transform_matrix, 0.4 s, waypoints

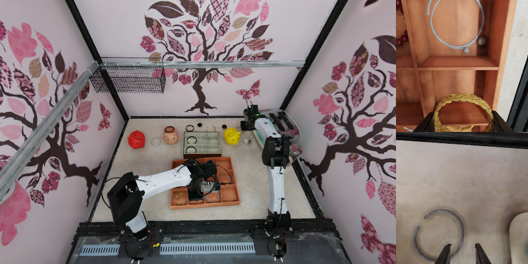R 611 -297 39, 51 -1 -86, 6 -100 4, 26. L 144 49 83, -2 -6 -100, -100 -5 2, 56. Camera -123 47 883, 64 -1 -77, -1 -100 0
right matrix: 0.860 0.061 0.506 0.611 0.075 -0.997 -0.008 -0.297 0.504 0.045 -0.862 0.039; gripper: 0.026
left matrix: 0.055 -0.998 -0.018 0.144 -0.997 -0.054 -0.055 0.049 0.054 0.021 -0.998 0.083; gripper: 0.056

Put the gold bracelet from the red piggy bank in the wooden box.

right matrix: 0.859 0.054 0.510 0.611 0.069 -0.998 -0.011 -0.297 0.508 0.045 -0.860 0.033; gripper: 0.025
left matrix: 0.046 -0.999 0.008 0.149 -0.998 -0.046 -0.041 0.053 0.041 -0.006 -0.999 0.065; gripper: 0.015
